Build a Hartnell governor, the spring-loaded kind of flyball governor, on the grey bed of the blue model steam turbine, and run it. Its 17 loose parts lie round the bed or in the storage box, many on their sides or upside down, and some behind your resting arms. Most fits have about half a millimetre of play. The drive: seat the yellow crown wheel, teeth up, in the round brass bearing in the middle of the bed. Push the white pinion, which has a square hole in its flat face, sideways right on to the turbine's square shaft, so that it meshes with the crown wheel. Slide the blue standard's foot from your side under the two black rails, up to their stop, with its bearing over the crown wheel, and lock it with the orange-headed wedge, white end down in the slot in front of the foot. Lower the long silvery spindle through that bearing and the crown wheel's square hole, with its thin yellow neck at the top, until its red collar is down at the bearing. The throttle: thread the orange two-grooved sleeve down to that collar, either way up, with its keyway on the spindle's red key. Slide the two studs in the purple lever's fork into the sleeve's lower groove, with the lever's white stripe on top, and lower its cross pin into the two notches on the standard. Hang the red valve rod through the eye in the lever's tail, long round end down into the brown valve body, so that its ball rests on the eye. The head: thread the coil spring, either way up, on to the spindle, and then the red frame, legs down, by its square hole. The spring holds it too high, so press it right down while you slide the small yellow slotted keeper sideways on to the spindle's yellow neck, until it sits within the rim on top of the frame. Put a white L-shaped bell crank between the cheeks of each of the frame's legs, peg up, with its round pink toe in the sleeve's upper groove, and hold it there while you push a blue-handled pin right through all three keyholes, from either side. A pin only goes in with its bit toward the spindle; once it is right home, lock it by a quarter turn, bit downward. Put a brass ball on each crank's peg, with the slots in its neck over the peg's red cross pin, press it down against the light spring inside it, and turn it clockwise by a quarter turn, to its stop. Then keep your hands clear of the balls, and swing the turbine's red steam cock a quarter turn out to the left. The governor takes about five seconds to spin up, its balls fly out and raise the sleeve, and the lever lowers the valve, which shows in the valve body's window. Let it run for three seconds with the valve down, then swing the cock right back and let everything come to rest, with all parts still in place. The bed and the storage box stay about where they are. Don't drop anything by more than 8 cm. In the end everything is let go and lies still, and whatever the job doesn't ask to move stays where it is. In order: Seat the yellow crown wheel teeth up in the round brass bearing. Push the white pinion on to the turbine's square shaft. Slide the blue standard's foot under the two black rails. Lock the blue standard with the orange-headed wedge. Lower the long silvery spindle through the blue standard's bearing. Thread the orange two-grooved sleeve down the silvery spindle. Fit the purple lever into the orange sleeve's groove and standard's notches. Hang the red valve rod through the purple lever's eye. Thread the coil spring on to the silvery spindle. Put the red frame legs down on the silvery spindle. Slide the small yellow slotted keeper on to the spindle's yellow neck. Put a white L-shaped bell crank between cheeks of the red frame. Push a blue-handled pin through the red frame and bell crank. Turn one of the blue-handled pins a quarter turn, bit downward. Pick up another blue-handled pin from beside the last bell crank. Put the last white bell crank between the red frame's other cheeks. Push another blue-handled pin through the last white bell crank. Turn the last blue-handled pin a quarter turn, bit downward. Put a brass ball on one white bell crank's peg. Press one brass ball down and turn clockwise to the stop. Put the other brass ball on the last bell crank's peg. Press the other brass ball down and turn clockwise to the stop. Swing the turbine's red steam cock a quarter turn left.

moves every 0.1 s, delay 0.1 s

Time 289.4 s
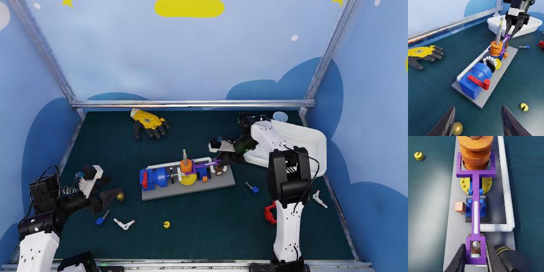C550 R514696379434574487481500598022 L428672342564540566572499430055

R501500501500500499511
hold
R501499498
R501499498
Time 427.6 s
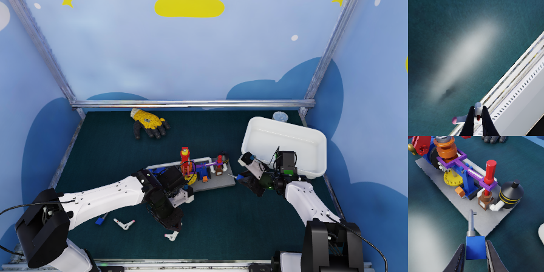C550 R533692361430560540551502586023 L480702316537589473566454440010

R472480491497482503490 L520473514514512470491
R473480493497482503490 L520471515516511471491
R473481494497482503490 L521470516517511471491
R474483494496482504490 L519468516518511471491
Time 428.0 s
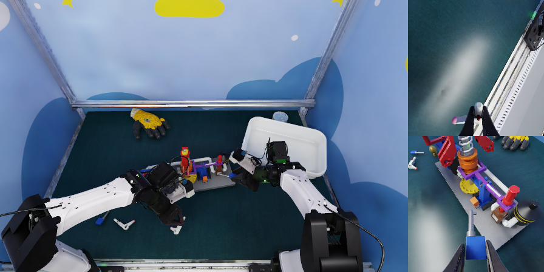C550 R526687360425561526536504593023 L483698320553582478550449430010

R474483494496482504490 L518467517519511471491
R474486495496483504490 L517466519520511471491
R473487496497483504490 L516465519521511472491
R471490498497483505490 L514464520523511472491
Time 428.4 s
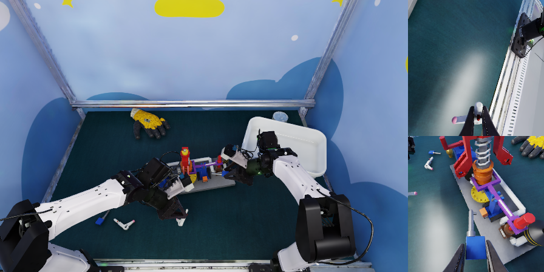C550 R519684360422562512521507598023 L485692325567572484535451420010

R470492500497483505490 L513463520524511472491
R466496502497485505490 L510463521525510473491
R464499503497487505490 L509463522526510474491
R473498500497491505490 L508468515521508479491
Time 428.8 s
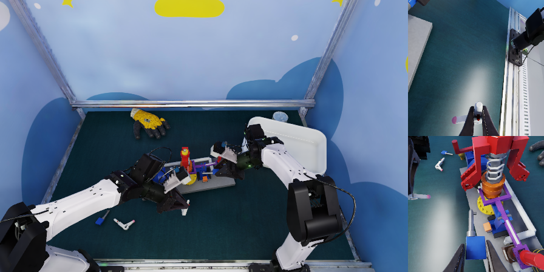C550 R510685363421561500506508599023 L487687332579561491522459411010

R481497500498494505490 L506468516522508479491
R487494501499496505490 L504469517522507479491
R488492502499496505490 L502471516521506481491
R489492501499496505490 L501473515519506483491
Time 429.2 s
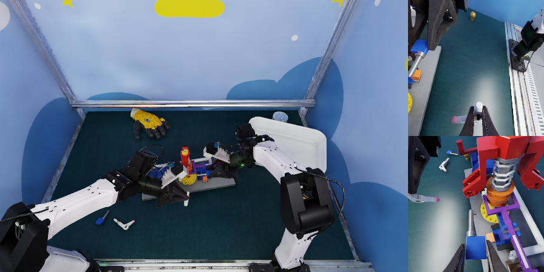C550 R505687363421561494501510599023 L487684338586551497514470406010

R491492500499497505490 L502476512518506485491
R493492499499498504490 L501480511516505487491
R493492499499498504490 L500484509514505489491
R494492499499498504490 L500486508512505490491
